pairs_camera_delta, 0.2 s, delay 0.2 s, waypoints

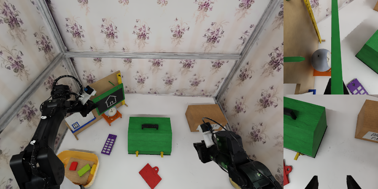R 265 227 624, -19 1 98, 96 -21 18, 37. L -257 60 762, 60 0 80, 68 53 -51, 8. Camera 851, -1 -70 -72

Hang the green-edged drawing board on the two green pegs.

R: position x=+2 y=+0 z=-1 rotation rx=-0.3 ry=-0.2 rz=+0.4 grip=+1 | L: position x=+1 y=+0 z=-1 rotation rx=-0.3 ry=+1.2 rz=+0.1 grip=-8
